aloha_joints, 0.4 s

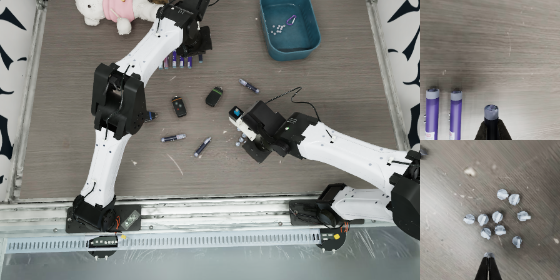R joints 47 79 44 -39 3 1, 192 -114 45, 22 16 -96, 70 -71 4, 2. L joints -29 141 127 -54 2 -33, 497 33 50, 31 -20 -93, 5 -97 22, 11. Camera -44 26 861, 29 -2 -96, -3 -100 1
[-0.498, 2.463, 2.221, -0.942, 0.032, -0.572, 0.12, 0.818, 1.385, 0.761, -0.672, 0.056, 0.018, 0.02]

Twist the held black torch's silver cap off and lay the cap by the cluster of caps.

[-0.494, 2.468, 2.241, -0.982, -0.006, -0.505, 0.00, 0.823, 1.378, 0.757, -0.701, 0.021, 0.045, 0.00]
